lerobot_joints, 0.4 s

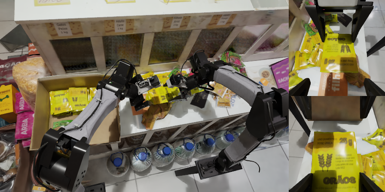R joints 8 104 77 -52 -48 -83, 344 -131 128, 2 76 -65, 100 5 8, 75. L joints -33 105 82 -29 35 42, 336 -25 160, 9 -74 -66, -100 -7 -7, 91. Camera 19 134 815, 42 -19 -89, -21 -97 11
{"right_j1.pos": 8.0, "right_j2.pos": 104.1, "right_j3.pos": 76.5, "right_j4.pos": -51.6, "right_j5.pos": -47.6, "right_j6.pos": -82.6, "right_grip.pos": 81, "left_j1.pos": -33.5, "left_j2.pos": 104.7, "left_j3.pos": 81.9, "left_j4.pos": -29.3, "left_j5.pos": 35.3, "left_j6.pos": 41.9, "left_grip.pos": 99}

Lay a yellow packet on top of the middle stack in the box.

{"right_j1.pos": 8.0, "right_j2.pos": 104.1, "right_j3.pos": 76.5, "right_j4.pos": -51.6, "right_j5.pos": -47.6, "right_j6.pos": -82.6, "right_grip.pos": 77, "left_j1.pos": -36.5, "left_j2.pos": 108.4, "left_j3.pos": 78.7, "left_j4.pos": -17.8, "left_j5.pos": 34.5, "left_j6.pos": 37.1, "left_grip.pos": 100}
